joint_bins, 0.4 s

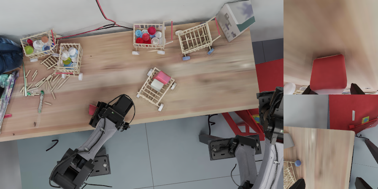R joints -21 53 66 -80 7 66, 164 -389 227, 33 -24 -91, -95 -7 -32, 68. L joints -43 89 45 -52 -27 76, 211 230 39, 24 41 -88, -86 50 0, 50. Camera 162 63 1474, 7 -2 -100, -13 -99 1

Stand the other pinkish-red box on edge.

128 128 128 128 128 128 192 130 130 126 130 129 129 136
